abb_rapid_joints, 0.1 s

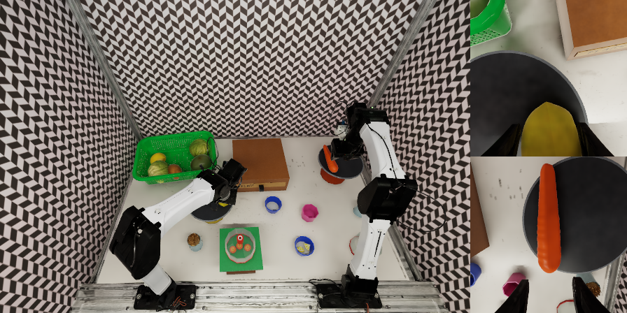R joints -6 123 131 -87 -2 -6, 444 -344 198, 18 1 -98, -1 -100 -1, 44. L joints -39 94 73 -50 -17 -27, 318 115 136, 42 3 -91, -13 -99 -10, 57. Camera -111 55 892, 63 1 -77, 0 -100 -2
T_ROB_R: MoveAbsJ [-6.2,123.1,130.9,-86.5,-2.3,-5.6], vmax, fine, tool0;
T_ROB_R: g_MoveTo 44.0;
T_ROB_L: MoveAbsJ [-39.1,93.6,73.1,-49.7,-17.2,-26.9], vmax, fine, tool0;
T_ROB_L: g_MoveTo 56.7;

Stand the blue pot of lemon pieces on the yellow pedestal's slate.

T_ROB_R: g_MoveTo 43.8;
T_ROB_L: MoveAbsJ [-39.8,92.1,74.5,-52.1,-18.0,-27.2], vmax, fine, tool0;
T_ROB_L: g_MoveTo 57.2;
